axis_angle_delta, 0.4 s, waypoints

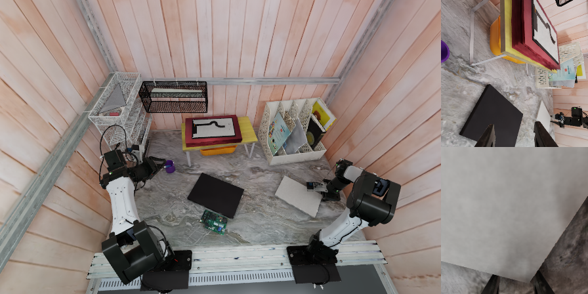R 255 -460 16, -1 2 -100, 96 -27 -1, 31. L 329 326 247, 66 -57 -48, 6 -61 79, 37. Camera -104 103 896, 62 -4 -78, -4 -100 2

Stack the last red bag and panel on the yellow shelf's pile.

right position: 0.0 1.6 0.2; rotation: -0.89 -0.45 0.07 0.9; gripper: 3.1
left position: 0.0 0.0 0.0; gripper: 3.8
